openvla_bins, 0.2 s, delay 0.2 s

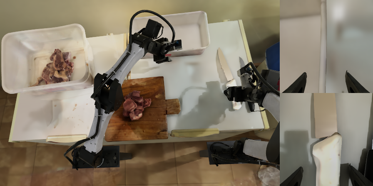R 438 -6 873, -14 -12 98, 99 -8 13, 75. L 145 -195 924, 68 8 73, 4 99 -14, 63. Camera 901, -14 -31 -94

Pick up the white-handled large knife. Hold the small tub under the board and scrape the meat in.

128 128 128 128 128 128 205 128 128 128 128 128 128 176
